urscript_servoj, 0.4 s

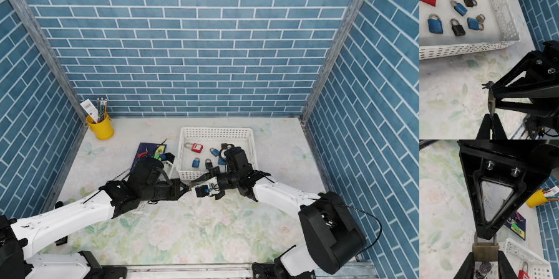R joints 29 84 45 -2 -45 -75, 260 -18 154, 11 88 -47, 77 22 60, 29. L joints -44 74 46 -12 13 -40, 242 17 167, 38 -68 -63, -32 -73 60, 4. Camera -130 -51 868, 64 -2 -77, -1 -100 1
servoj([0.5136, 1.4594, 0.7837, -0.0394, -0.7773, -1.3072]) # right
rq_move(174) # right
servoj([-0.7665, 1.2996, 0.8088, -0.2114, 0.2312, -0.6980]) # left
rq_move(244) # left

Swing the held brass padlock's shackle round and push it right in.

servoj([0.5215, 1.4605, 0.7845, -0.0332, -0.8001, -1.2869]) # right
rq_move(255) # right
servoj([-0.7474, 1.2497, 0.8053, -0.3144, 0.2632, -0.6377]) # left
rq_move(169) # left
